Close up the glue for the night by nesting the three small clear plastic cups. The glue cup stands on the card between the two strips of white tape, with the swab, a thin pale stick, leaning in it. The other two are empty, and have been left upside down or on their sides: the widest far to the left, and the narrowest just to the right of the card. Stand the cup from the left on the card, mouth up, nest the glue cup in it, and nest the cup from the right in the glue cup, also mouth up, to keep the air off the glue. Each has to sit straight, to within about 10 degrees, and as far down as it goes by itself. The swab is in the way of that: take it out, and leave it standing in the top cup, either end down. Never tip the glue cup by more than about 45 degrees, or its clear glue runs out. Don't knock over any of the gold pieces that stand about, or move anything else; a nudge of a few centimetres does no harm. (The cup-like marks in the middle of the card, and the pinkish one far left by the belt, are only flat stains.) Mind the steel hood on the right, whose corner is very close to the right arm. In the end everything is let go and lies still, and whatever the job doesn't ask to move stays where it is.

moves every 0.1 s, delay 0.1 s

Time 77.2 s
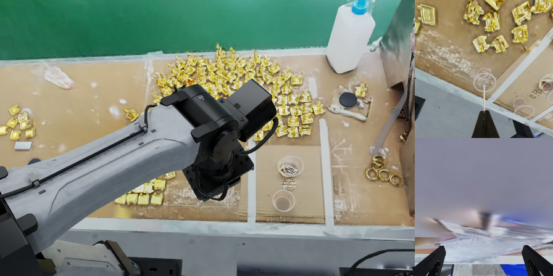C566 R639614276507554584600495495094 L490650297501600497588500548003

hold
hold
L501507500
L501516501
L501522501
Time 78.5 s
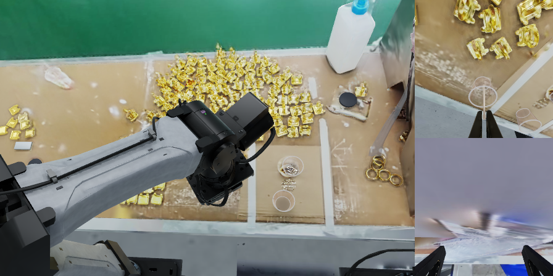C566 R639614276507554584600495495094 L490658297504600498588498548011

L499505499
L499505499
L499505499
L499494499499499502500
L499483499
L520477508503500504515
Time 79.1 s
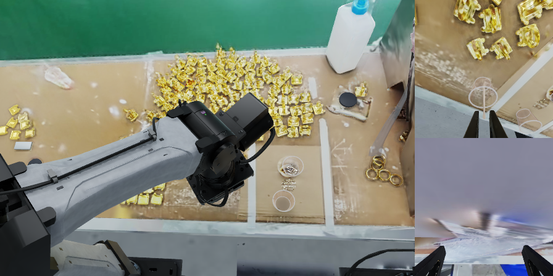C566 R639614276507554584600495495094 L490658297503600498588499548015

L541475517506502505515
L557485525508502507521
L560497526508501509513
L552505524508499510516
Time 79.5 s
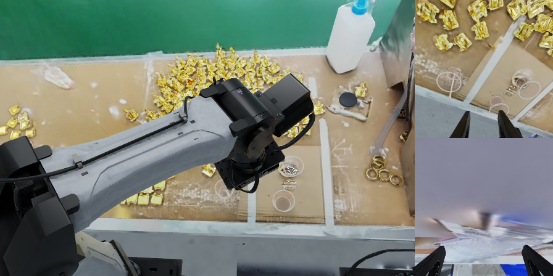C566 R639614276507554584600495495094 L508651304502600505590496543041

L546506522508498509510
L532512517507497508511
L522518513507497508507
L508521507505497507505
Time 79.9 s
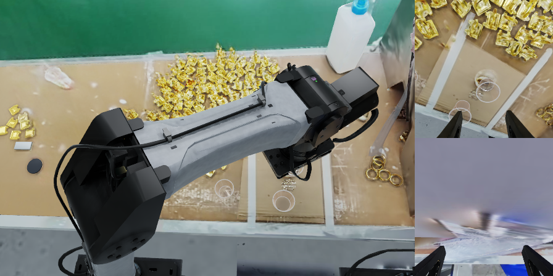C566 R639614276507554584600495495094 L522654309498599512590497543056

L503520504504497505500
L502513503504498503500
L501510503503498503500
L500509501502498503500
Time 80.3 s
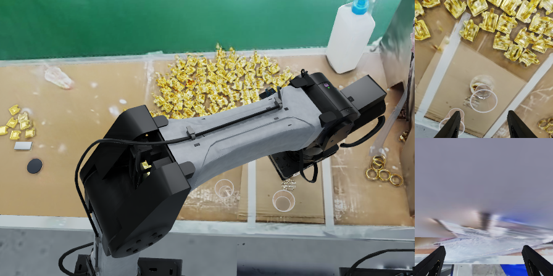C566 R639614276507554584600495495094 L523657310495599514590498544057

L500509500501499503500
L500509500501499503500
L500509500501499503500
L500509500501499503500
L500509500501499503500
L499509500501499503500
L499509499501499503500
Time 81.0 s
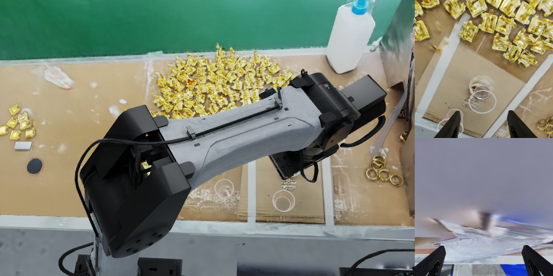C566 R639614276507554584600495495094 L523657311496599514589498545057

L499508499501500503500
L499506499501500503500
L499506499
L499506499
L499506499
L500506499
L500506499
L500506499
L500505499
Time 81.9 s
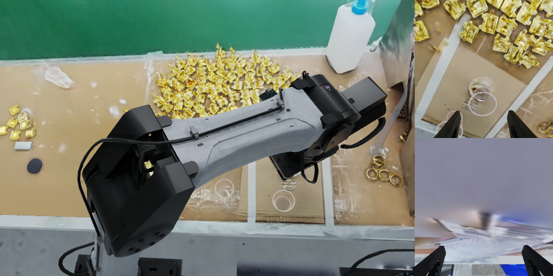C566 R639614276507554584600495495094 L523658311495599515589498545057

L500505499
L500504499
hold
hold
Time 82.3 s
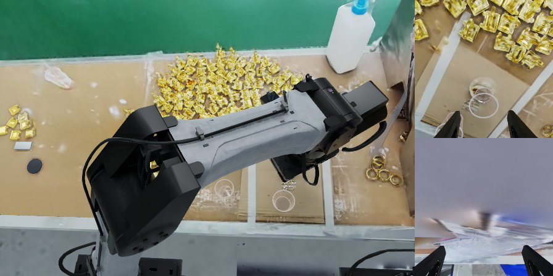C566 R639614276507554584600495495094 L523659310493599515589499545057

hold
L500506499
L501512498
L501517498
